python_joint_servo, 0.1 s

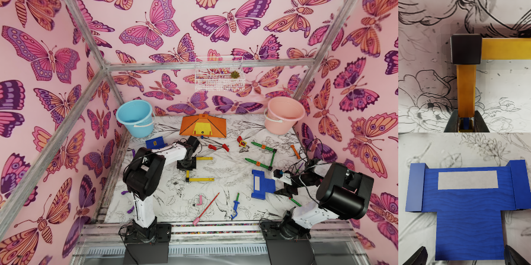R joints -34 91 40 -55 -35 -115, 193 -316 43, 14 60 -78, 97 -24 -1, 73. L joints -31 109 67 -41 -4 -29, 314 138 18, 14 0 -99, -1 -100 -1, 14. Camera -118 65 872, 63 0 -78, -2 -100 -2
right.servo_j([-0.590, 1.585, 0.702, -0.965, -0.602, -2.011])
right.gripper.move(0.073)
left.servo_j([-0.534, 1.909, 1.166, -0.713, -0.073, -0.498])
left.gripper.move(0.014)

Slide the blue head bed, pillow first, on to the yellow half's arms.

right.servo_j([-0.571, 1.619, 0.683, -0.888, -0.593, -1.996])
right.gripper.move(0.091)
left.gripper.move(0.000)
